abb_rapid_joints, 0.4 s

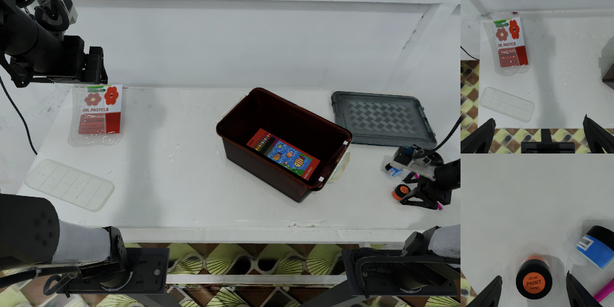R joints -37 85 42 -51 -21 -97, 196 -383 35, 17 32 -93, 87 -50 -2, 65. L joints 12 76 99 -86 6 12, 267 350 321, 48 0 -88, -2 -100 -1, 92. Camera -130 75 654, 58 -1 -82, 0 -100 2
T_ROB_R: MoveAbsJ [-36.8,85.1,41.6,-50.7,-20.9,-97.1], vmax, fine, tool0;
T_ROB_R: g_MoveTo 64.5;
T_ROB_L: MoveAbsJ [11.5,75.9,99.0,-85.6,6.0,11.6], vmax, fine, tool0;
T_ROB_L: g_MoveTo 91.8;

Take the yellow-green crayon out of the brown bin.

T_ROB_R: MoveAbsJ [-27.2,74.3,51.4,-62.9,-20.5,-84.2], vmax, fine, tool0;
T_ROB_R: g_MoveTo 65.1;
